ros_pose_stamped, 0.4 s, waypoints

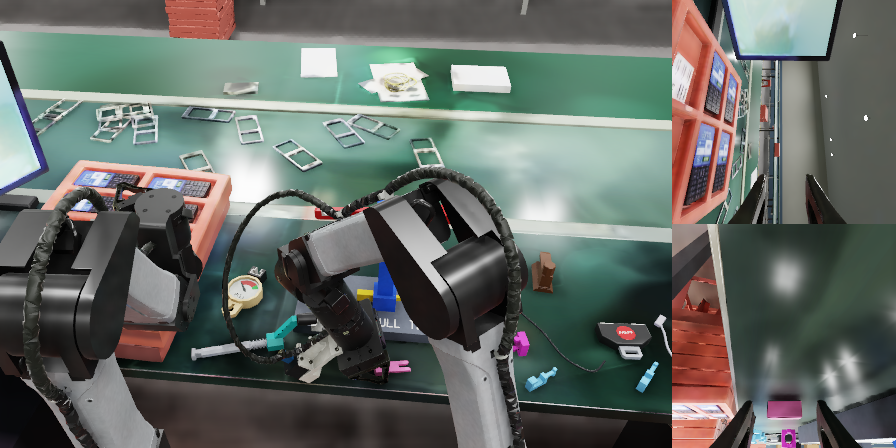R 269 -52 15, 11 -40 -91, 97 25 0, 45. L 381 328 210, 75 66 0, 0 0 100, 29. Camera -262 -45 730, 76 8 -64, 10 -99 0
right_pose: {position: {x: 0.2689, y: -0.0523, z: 0.0151}, orientation: {x: 0.600, y: 0.772, z: -0.129, w: 0.169}}
right_gripper: {position: 0.0455}
left_pose: {position: {x: 0.3810, y: 0.3275, z: 0.2104}, orientation: {x: 0.289, y: 0.644, z: 0.646, w: 0.292}}
left_gripper: {position: 0.0295}

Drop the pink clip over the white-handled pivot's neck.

right_pose: {position: {x: 0.2697, y: -0.0538, z: 0.0150}, orientation: {x: 0.599, y: 0.773, z: -0.125, w: 0.166}}
right_gripper: {position: 0.0000}
left_pose: {position: {x: 0.3810, y: 0.3276, z: 0.2102}, orientation: {x: 0.289, y: 0.646, z: 0.645, w: 0.290}}
left_gripper: {position: 0.0298}
